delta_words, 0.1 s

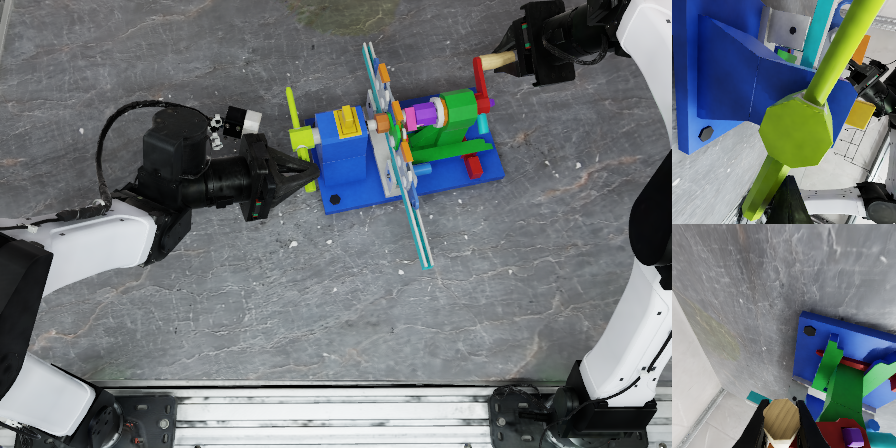R 240 691 475, -44 85 28, 20 40 -89, 20. L -27 702 309, 90 33 27, 25 -92 31, 0. Camera 815, 1 95 32, 100 -1 0

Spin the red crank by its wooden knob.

R right 2 down 54 near 8 tipnear 3 cw 1 tipright 2 close 4 L right 0
